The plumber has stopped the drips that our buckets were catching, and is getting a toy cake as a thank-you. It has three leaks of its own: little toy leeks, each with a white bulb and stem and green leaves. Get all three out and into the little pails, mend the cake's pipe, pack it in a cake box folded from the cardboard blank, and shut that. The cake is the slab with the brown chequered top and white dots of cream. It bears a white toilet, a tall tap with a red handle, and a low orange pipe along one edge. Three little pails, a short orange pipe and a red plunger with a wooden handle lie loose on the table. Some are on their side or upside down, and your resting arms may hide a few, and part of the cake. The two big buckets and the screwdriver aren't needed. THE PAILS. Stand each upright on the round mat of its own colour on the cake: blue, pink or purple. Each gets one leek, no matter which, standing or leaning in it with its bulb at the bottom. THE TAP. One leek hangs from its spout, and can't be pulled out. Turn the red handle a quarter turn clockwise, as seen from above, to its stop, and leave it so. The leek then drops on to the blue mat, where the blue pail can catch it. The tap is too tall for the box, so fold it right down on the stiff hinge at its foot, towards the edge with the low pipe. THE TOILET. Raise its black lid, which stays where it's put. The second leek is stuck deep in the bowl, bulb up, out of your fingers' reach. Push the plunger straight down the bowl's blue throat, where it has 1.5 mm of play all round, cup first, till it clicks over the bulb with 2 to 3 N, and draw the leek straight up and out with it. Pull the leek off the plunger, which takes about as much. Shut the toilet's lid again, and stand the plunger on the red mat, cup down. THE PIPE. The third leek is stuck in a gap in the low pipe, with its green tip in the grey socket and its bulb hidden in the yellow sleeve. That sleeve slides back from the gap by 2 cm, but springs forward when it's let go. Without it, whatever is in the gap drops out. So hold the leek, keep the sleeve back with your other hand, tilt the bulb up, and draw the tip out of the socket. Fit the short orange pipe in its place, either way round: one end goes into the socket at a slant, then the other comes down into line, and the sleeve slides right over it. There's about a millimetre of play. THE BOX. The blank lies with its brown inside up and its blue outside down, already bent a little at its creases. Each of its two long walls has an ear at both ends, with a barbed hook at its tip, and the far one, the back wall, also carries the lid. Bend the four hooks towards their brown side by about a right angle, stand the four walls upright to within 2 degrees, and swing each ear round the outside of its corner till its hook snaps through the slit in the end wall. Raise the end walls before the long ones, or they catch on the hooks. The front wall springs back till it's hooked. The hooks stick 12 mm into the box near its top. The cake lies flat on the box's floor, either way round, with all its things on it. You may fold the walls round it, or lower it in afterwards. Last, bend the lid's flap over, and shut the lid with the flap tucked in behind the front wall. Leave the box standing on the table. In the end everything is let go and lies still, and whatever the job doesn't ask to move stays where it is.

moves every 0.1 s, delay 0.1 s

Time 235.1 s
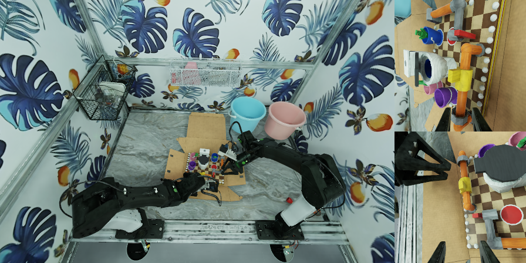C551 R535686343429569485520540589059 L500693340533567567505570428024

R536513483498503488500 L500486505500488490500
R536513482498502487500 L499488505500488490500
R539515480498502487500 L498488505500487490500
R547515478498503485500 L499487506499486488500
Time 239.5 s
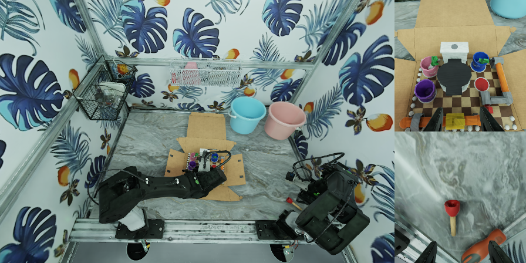C551 R622693316494599510564496577059 L510684347515558580599496485041

R497508491494500502500 L492498503503498504500
R496508491494500502500 L493498503503498504500
R496508491494500502500 L493498503503498504500
R496508491494500502500 L493498503503498504500
R496508491494500502500 L493498503503498504500
R496508491494500502500 L493498503503498504500
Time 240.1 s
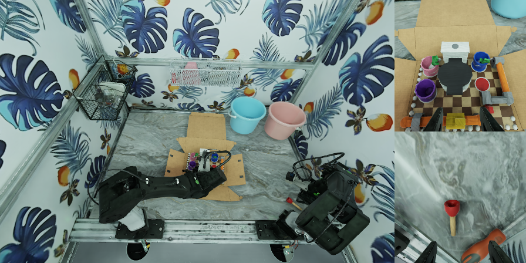C551 R622693316494599510564496577059 L509684347514558580599496485041

R497507492494500502500 L493498503503498504500
R498505494496500502500 L494498502502498503500
R498502496497500501500 L495499502502499502500
R498501497 L497499501
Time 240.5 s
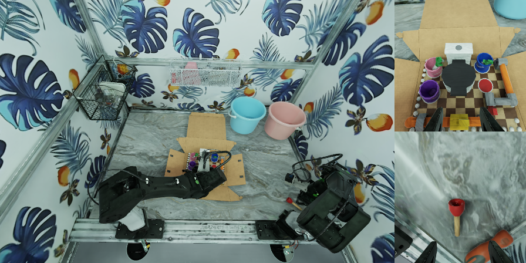C551 R622694314493600506564500577059 L508684347512557581599498487041

R498501497
R498501497
R498501497
R498501497
R497501498
R497501498
R497501498
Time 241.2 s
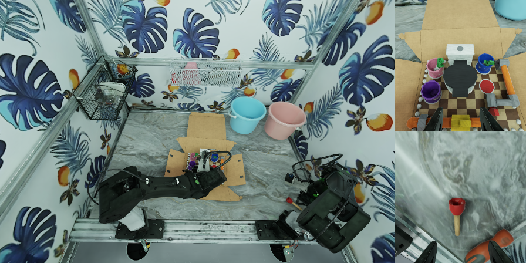C551 R622694314493600506564500577059 L508684348511557582599499487041

R498501498
R498501498 L500504503506500499494
R498501498 L500507506512500498494
R498501498 L501510509517500497494
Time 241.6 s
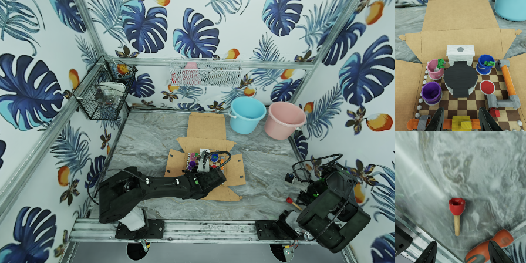C551 R622694314493600506564500577059 L507684348511554583599500487038

R498501498 L505507511518500495500
R498501498 L508501511516500494500
R498500498 L510494512512500493500
R498500498 L511492512508500494500
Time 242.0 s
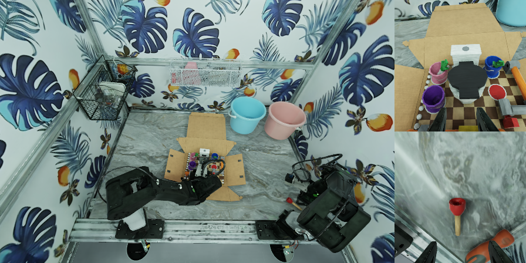C551 R622695314493600505564501577059 L506689350511541591599502487034

R498500499 L508495511504501495500
L506501510502501498500
L503503510
L503505506
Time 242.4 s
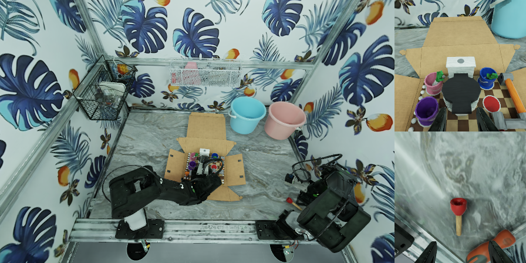C551 R622695314493600505564501577059 L508687353512536592599500487034

L503504503
L504504502
L503504501
L503505501
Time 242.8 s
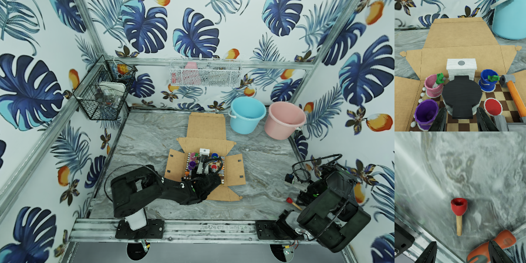C551 R622695314492600505564501577059 L508687354513536593599500486034

L502505501
L503505501
L502505501
L502505501
L503505501
L502505501
L502505501
L502505501
L502505501
L502505501
L502505501
L502504500
L502503500
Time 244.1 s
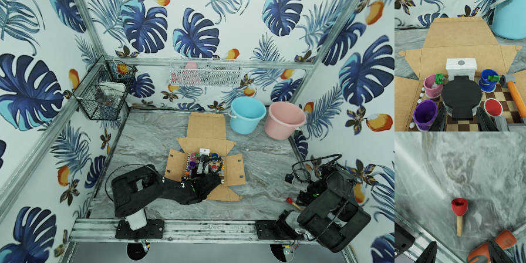C551 R622695314492600505564501577059 L508688354513536592599500486034

L502502499
L502502499
L501502499
L501502499
L501501500
L501501500
L501502499
L501502500
L500502500500500499500
L500502500500500499495
L500502500499500500495
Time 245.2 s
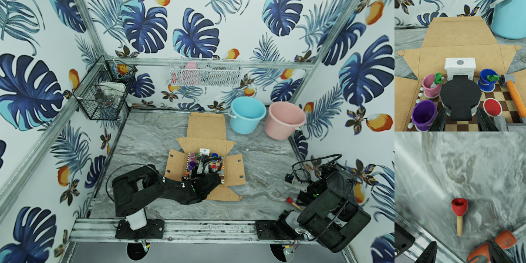C551 R622695314492600505564501577059 L509688354513536592599499486032

L500502500499500500495
L500502500499500500495
L500501500499500500495
L500501500499500500495
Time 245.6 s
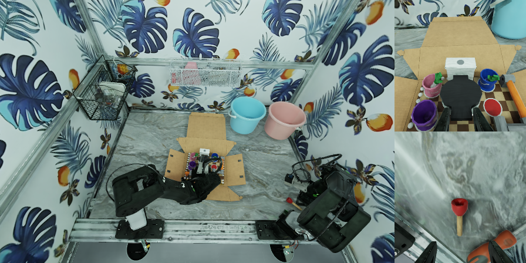C551 R622695314492600505564501577059 L508688354513536592599499486025

L500501500499500500495
L500501500499500500495
L500501500499500500495
L500501500499500500495
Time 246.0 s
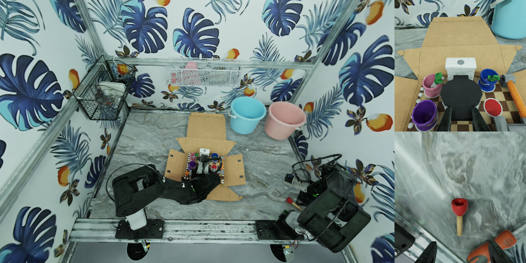C551 R622695314492600505564501577059 L508688354513536592599499486023

L501494503499500500509
L501486506
L502482509493500501500
L502479512488500501500
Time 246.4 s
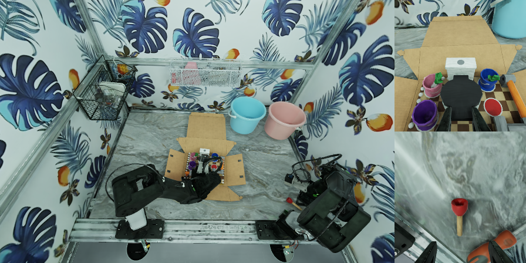C551 R622695314492600505564501577059 L508688355513538592599500486023

L502478512483500502500
L501481509480500501500
L500486506478500502500
L499490503476501503500
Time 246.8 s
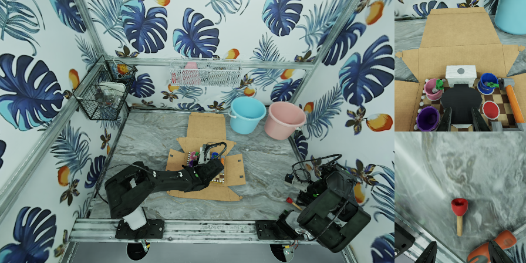C551 R622695314492600505564501577059 L509682360512552584599500487023

L499491503476500503500
L499493503476500504500
L499495504476500504500
L499496504476501504500
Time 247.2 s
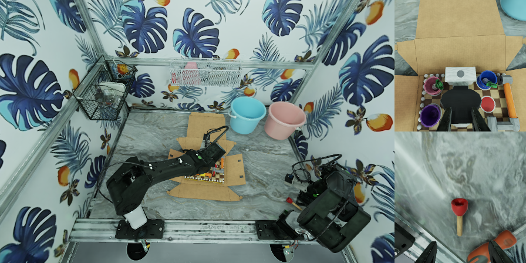C551 R622695314492600505564501577059 L510679363510571570599498487023

L500497504476501504500
L499497503476501504500
L499498503475501504500
L499499503475501504500
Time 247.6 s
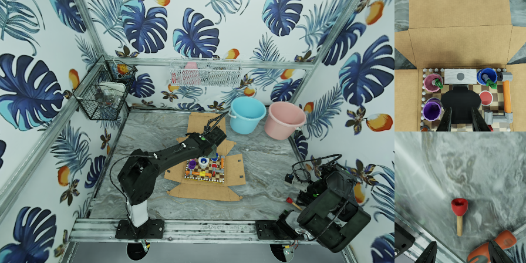C551 R622695314492600505564501577059 L510678367508587548599497489023

L499499502476502505500
L499500500479502505500
L498500497482503504500
L498501496484503503500
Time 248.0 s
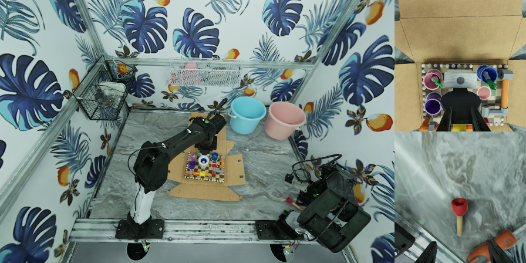C551 R622695314492600505564501577059 L511677371506595531599497490023

L499501496484503503500
L499501497483503504500
L498501496486503503500
L498500493490502502500
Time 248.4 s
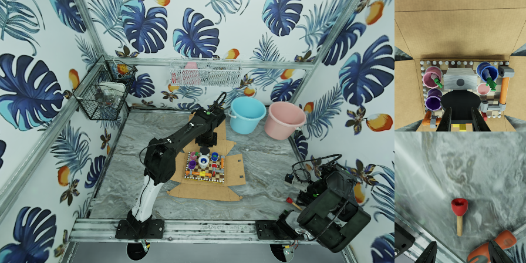C551 R622695314492600505564501577059 L511677373505599516599497490023

L498500491494502502500
L498500492496502502500
L498499492496502502500
L498500492496502502500
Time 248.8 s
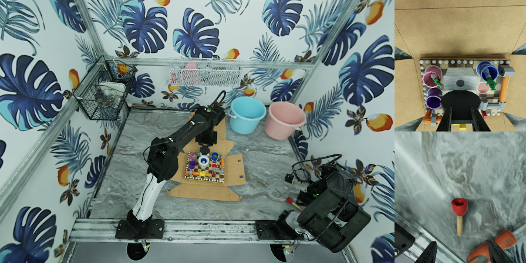C551 R622695314492600505564501577059 L511677374505599515599497490023

L498500492496502502500
L498500492497502501500
L498500492497502501500
L498500492497502501500
L498500492497502501500
L498500492497502501500
L498500492497502501500
L498500492497502501500
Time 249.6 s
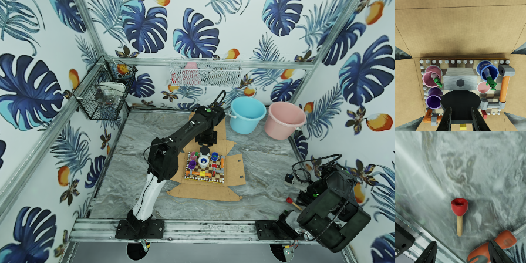C551 R622695314492600505564501577059 L511677374505599514599497490023

L498500493497501501500
L498500493497501501500
L498500493497501501500
L498500493497501501500
L498500493497500501500
L498500493497500501500
L498500493497500501500
L498499493497500501500
L498500493497500501500
L498500493497500501500
L498500493497500501500
L498500493497500501500
L498500494
L498500494
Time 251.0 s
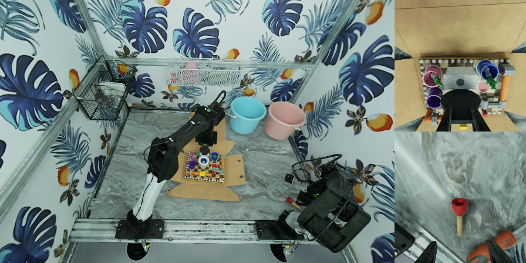C551 R622695314492600505564501577059 L511677373505599513599497489023

L498500495
L499499498
hold
hold
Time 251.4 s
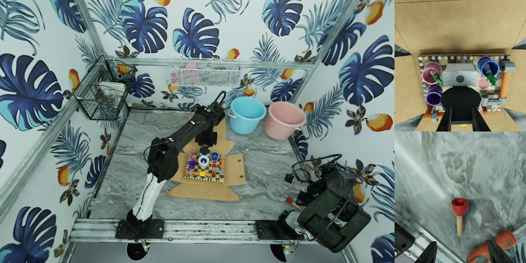C551 R622695314492600505564501577059 L511677372505599511599496489023

hold
hold
hold
hold
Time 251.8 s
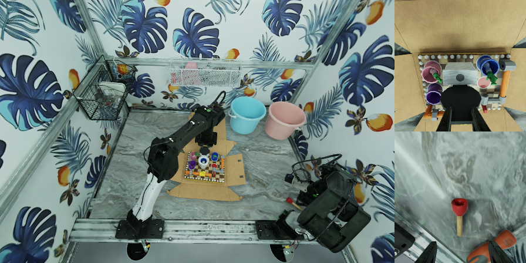C551 R622695314492600505564501577059 L511677371505599510599496489023

L499499502
hold
hold
R499514498500501500495 L500500502501500500514
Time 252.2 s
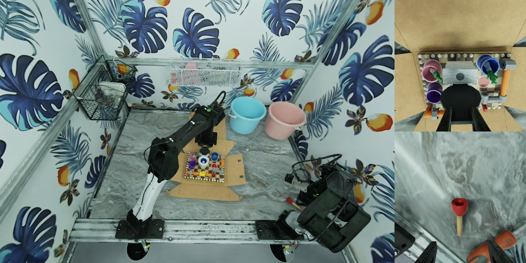C551 R622695314492600505564501577059 L511677371505599510599497489023

R499528497500501500495 L500500502502500500511
R499535498500502500494 L501500503502500500506
R504533502501502499494 L503500505503500499500
R507529506503502497494 L503500506503500499500
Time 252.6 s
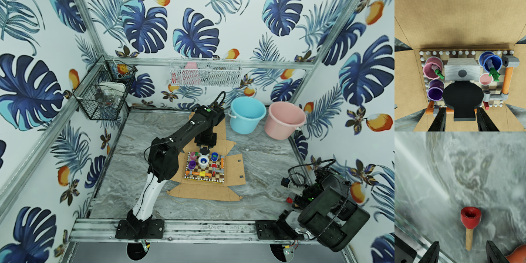C551 R619703311490599502564505577052 L510677370503600508599498489034

R508526508503501497495 L504500507504500498500
R508517507503501497500 L504500507504500498500
R508508508503501497500 L504500508504500498500
R507503506502501498500 L504492506507500498500
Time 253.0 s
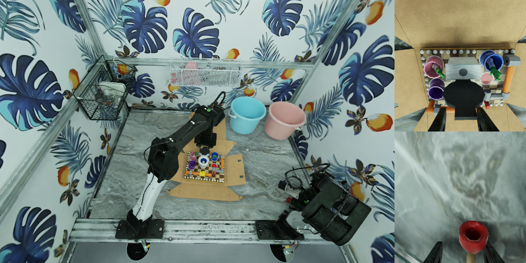C551 R619710311491600503565504576046 L509677370503600508599498489034

R504502504 L505486505510500498500
R502501503 L504485505511500498500
R502501502 L504481504516500496500
R502501502 L505479504519500495500
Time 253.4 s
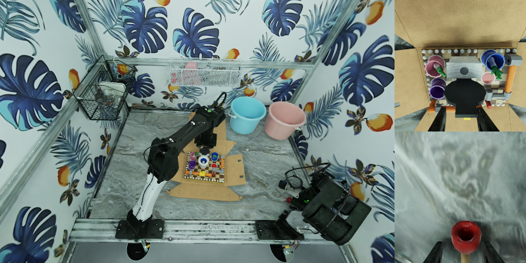C551 R620710312492600504565502576046 L509677368501599510599501487034

R502501502 L505478506521499494500
R502501502 L509480511519499493500
R502501502 L509483513518499494500
R502501502 L508485512518498494500
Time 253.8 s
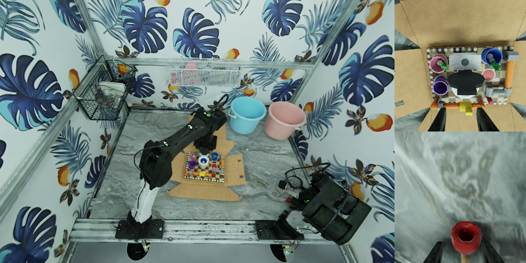C551 R620710312492600504565503576046 L509673366502598521599501486034

R502500502 L507485509518499495500
R502499502 L507481508519499494500
R501499502 L508480511517499493500
R501499501 L507484513514498493500
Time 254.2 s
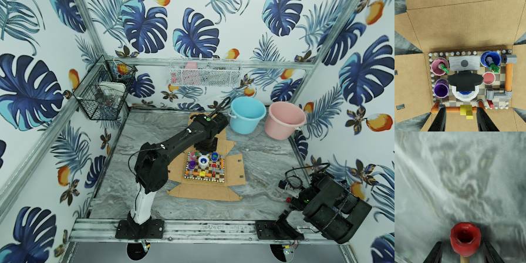C551 R620711312492600504565502576046 L509672365502595530599503485034

R501499501 L507487514511498494500
R501499501 L506490512509498495500
R501499501 L506491510508498495500
R501499502 L505491510507498495500
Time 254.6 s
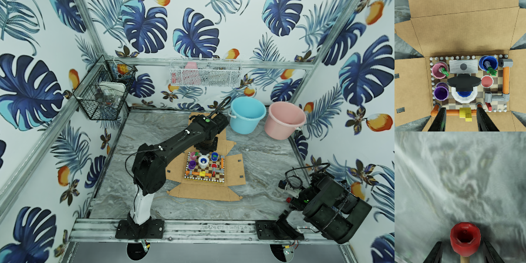C551 R620711312492600504565502576046 L509671366502594533599503485034

L505491509507498495500
L505491509507498495500
L506491509507498496500
R501499501 L505491509507498496500
L505491509507499496500
L506491509507499495500
L505491509507499495500
L506491509507499496500
L506491509507499496500
L505491509507499496500
L505491509507499496500
L506491509507499495500
L506491509507499495500
L506491509507499496500
L506491509507499496500
L506491509507499495500
L506491509507499495500
L506491509507499496500
L506491509507499495500
R500500500501500500495 L500479502507500496500
R500500500501500500495 L495467496508502497500
